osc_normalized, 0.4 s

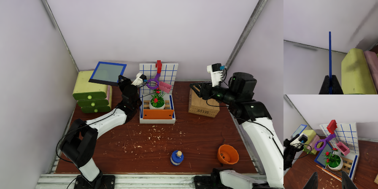R 340 -179 389, 72 61 -34, 48 -78 -40, 37. L 447 180 335, 88 47 7, 15 -15 -98, 4. Camera -117 54 883, 63 2 -78, 1 -100 -1

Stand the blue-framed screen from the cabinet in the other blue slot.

[0.069, 0.143, 0.107, 0.129, 0.153, -0.014, 0.32, -0.192, -0.223, 0.054, -0.086, -0.099, -0.247, 1.00]
